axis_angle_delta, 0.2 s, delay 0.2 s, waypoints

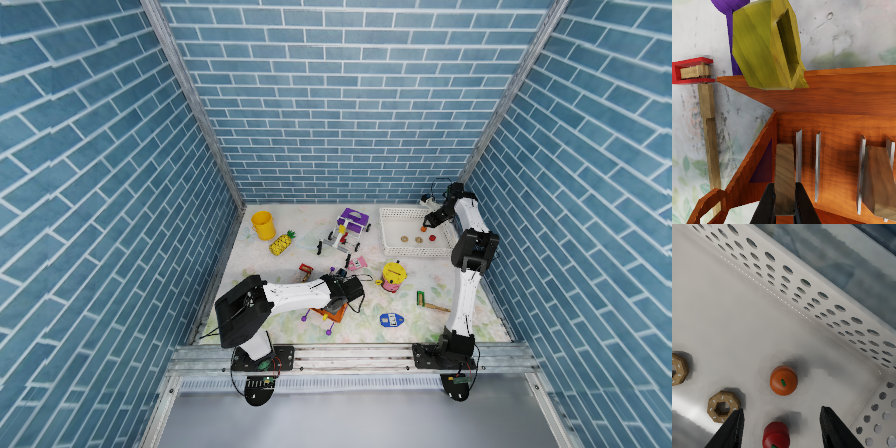R 550 -387 82, 35 20 -91, 54 -84 2, 55. L 191 109 56, 43 18 -88, -42 -83 -38, 13. Camera -138 74 864, 65 -1 -76, -1 -100 1

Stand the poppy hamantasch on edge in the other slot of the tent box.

right position: -0.4 -0.8 -1.0; rotation: 0.18 0.98 0.01 1.5; gripper: 5.6
left position: -0.2 0.1 0.0; rotation: -0.57 0.61 0.55 0.6; gripper: 0.6
